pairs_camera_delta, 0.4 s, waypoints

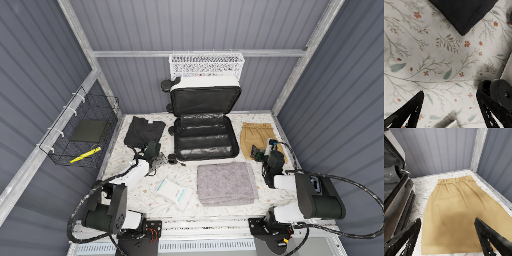R 398 115 929, 8 -53 85, 99 17 2, 93. L -208 204 907, -10 24 97, 84 -50 21, 93. Camera 882, 1 -64 -77

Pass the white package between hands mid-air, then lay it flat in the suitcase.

L: position x=+24 y=+38 z=-42 rotation rx=-16.2 ry=+0.6 rz=-17.4
